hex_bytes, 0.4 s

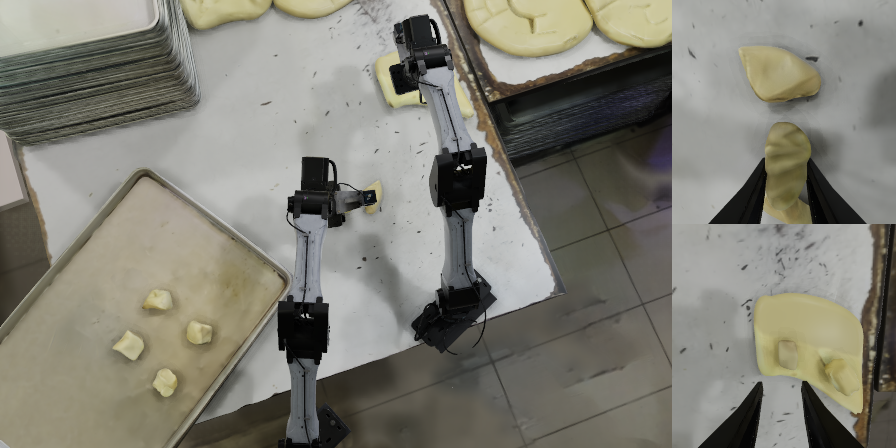R 169 1358 635, -8 96 28, 96 -1 28, 42. L 2 1431 352, 28 93 22, 16 18 -97, 39. Camera 1459, 0 98 21, 100 0 0

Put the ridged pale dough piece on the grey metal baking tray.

8008008008008008008C48087FB7E480080080098D
